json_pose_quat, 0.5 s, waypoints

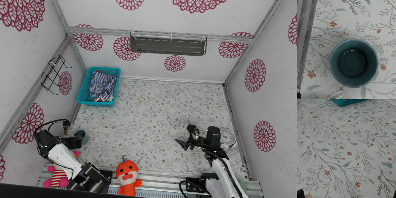R 236 -167 147, 48 79 -38, 86 -51 1, 92. L 165 447 120, 54 8 -84, 13 -99 -1, 92. Camera -112 -1 972, 57 4 -82, 8 -100 1
{"right": {"position": [0.236, -0.167, 0.147], "rotation": [0.273, -0.721, -0.411, -0.486], "gripper": 0.092}, "left": {"position": [0.165, 0.447, 0.120], "rotation": [0.023, -0.956, -0.060, -0.285], "gripper": 0.092}}

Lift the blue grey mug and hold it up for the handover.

{"right": {"position": [0.232, -0.141, 0.153], "rotation": [0.320, -0.686, -0.457, -0.467]}, "left": {"position": [0.159, 0.442, 0.118], "rotation": [0.010, -0.957, -0.043, -0.287]}}
